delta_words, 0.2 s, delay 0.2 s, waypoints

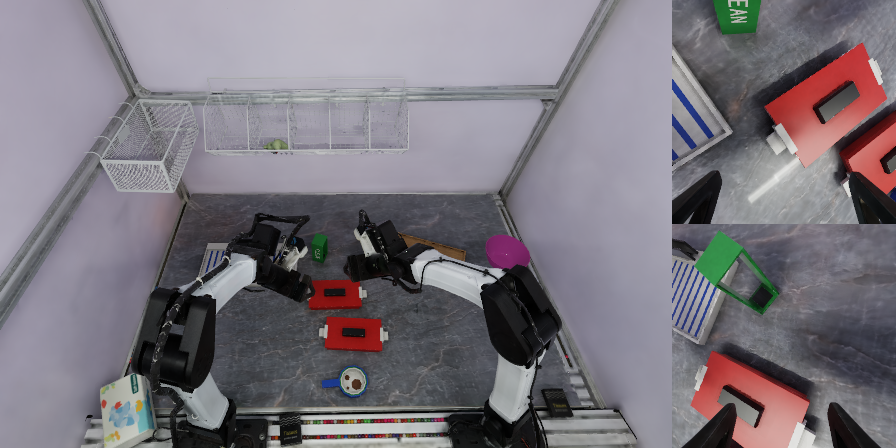R 66 805 508, -46 79 41, 87 31 38, 65. L -97 815 452, 46 86 21, 81 -31 -50, 95. Camera 894, 1 77 64, 100 -1 0

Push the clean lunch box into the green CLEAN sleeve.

R left 25 up 15 away 40 tipaway 27 ccw 21 tipleft 12 open 1 L right 2 up 4 tipaway 22 cw 31 tipright 13 open 1
